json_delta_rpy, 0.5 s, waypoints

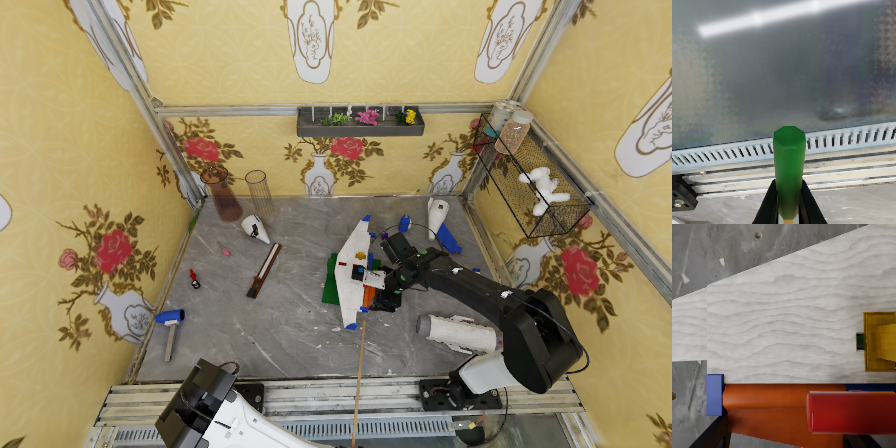R 236 -100 104, 6 45 -89, 98 -21 -4, 70. L -130 -11 107, 12 -3 -99, 18 98 -1, 13. Camera -109 17 849, 64 -1 -77, -2 -100 0

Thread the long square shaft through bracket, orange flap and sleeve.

{"right": {"grip": 0.71}, "left": {"position": {"x": 20.9, "y": 1.2, "z": -4.0}, "rotation": {"roll": 0.1, "pitch": -0.6, "yaw": -0.7}, "grip": 0.00}}
